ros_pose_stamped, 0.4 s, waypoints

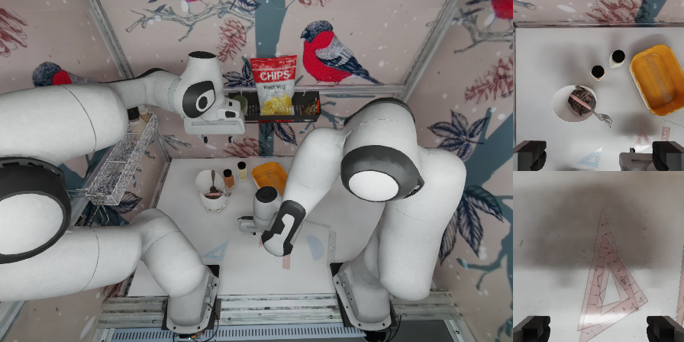R 177 39 51, 0 1 -100, -4 -100 -1, 71. L 371 204 394, 0 1 -100, 0 -100 -1, 78. Camera -210 69 894, 65 0 -76, -1 -100 -1
right_pose: {position: {x: 0.1768, y: 0.0395, z: 0.0510}, orientation: {x: -1.000, y: 0.018, z: -0.001, w: 0.003}}
right_gripper: {position: 0.0710}
left_pose: {position: {x: 0.3708, y: 0.2041, z: 0.3941}, orientation: {x: -1.000, y: 0.000, z: 0.001, w: 0.003}}
left_gripper: {position: 0.0778}

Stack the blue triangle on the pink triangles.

right_pose: {position: {x: 0.1649, y: 0.0749, z: 0.0550}, orientation: {x: -0.980, y: -0.198, z: -0.001, w: 0.001}}
right_gripper: {position: 0.0720}
left_pose: {position: {x: 0.3707, y: 0.2042, z: 0.3941}, orientation: {x: -1.000, y: 0.000, z: 0.001, w: 0.002}}
left_gripper: {position: 0.0780}
